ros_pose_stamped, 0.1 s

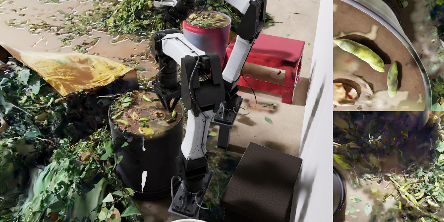R 273 -274 504, 47 0 -88, 0 -100 0, 95. L 148 66 375, -2 2 -100, -84 55 2, 22. Camera -196 923 1048, 30 -74 -60, -93 -38 0
right_pose: {position: {x: 0.2735, y: -0.2739, z: 0.5038}, orientation: {x: 0.970, y: 0.001, z: 0.244, w: 0.000}}
right_gripper: {position: 0.0946}
left_pose: {position: {x: 0.1478, y: 0.0659, z: 0.3745}, orientation: {x: 0.476, y: -0.879, z: -0.013, w: 0.002}}
left_gripper: {position: 0.0225}

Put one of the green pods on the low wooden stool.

left_pose: {position: {x: 0.1487, y: 0.0651, z: 0.3496}, orientation: {x: 0.479, y: -0.878, z: 0.001, w: -0.003}}
left_gripper: {position: 0.0214}
